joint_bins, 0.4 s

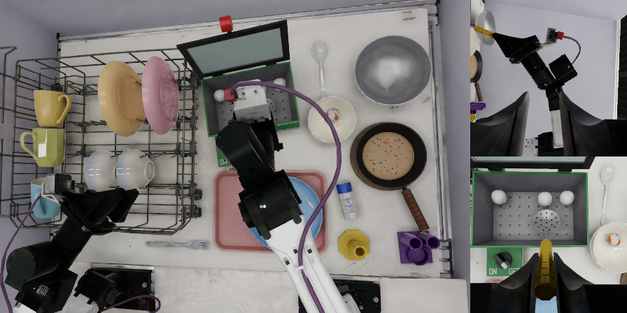R joints 28 93 80 -28 16 12, 414 -131 224, 78 10 -62, 14 -99 2, 16. L joints -22 46 33 15 15 -98, 269 112 339, 80 -60 2, 7 12 99, 33. Camera 288 -206 876, 8 19 -98, 0 -98 -19

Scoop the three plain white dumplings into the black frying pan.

128 128 117 137 129 128 0 128 128 128 128 128 128 94
